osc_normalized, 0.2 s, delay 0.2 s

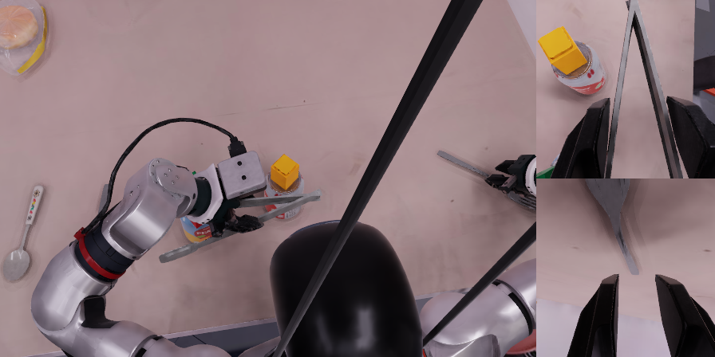R 296 -383 51, 55 24 -80, -54 83 -13, 26. L 253 41 174, 7 -66 -75, -100 -9 -1, 41. Camera -105 94 906, 48 -10 -87, -20 -98 0

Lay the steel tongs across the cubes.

[-0.005, -0.025, -0.001, -0.040, 0.015, 0.038, 0.37, 0.080, 0.028, -0.015, 0.005, -0.018, 0.015, 0.65]
